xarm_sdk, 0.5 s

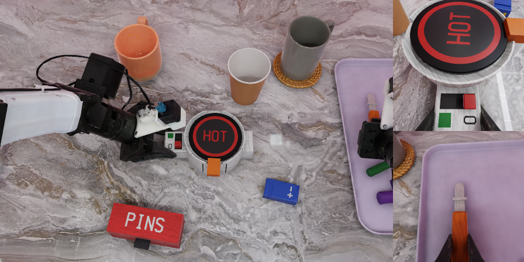R 343 -326 38, 69 -9 -71, -10 -99 3, 17. L 317 74 24, -1 -74 -67, -100 0 1, 44. Camera -5 1 723, 45 2 -89, 1 -100 -2
right.set_servo_cartesian([342.8, -326.4, 38.5, 177.5, -44.3, -4.1])
right.set_gripper_position(158)
left.set_servo_cartesian([317.0, 74.1, 24.1, 179.0, -47.8, -89.0])
left.set_gripper_position(401)

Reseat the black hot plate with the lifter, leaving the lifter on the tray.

right.set_servo_cartesian([368.1, -330.4, 62.2, 178.0, -50.5, -2.7])
right.set_gripper_position(0)
left.set_gripper_position(0)
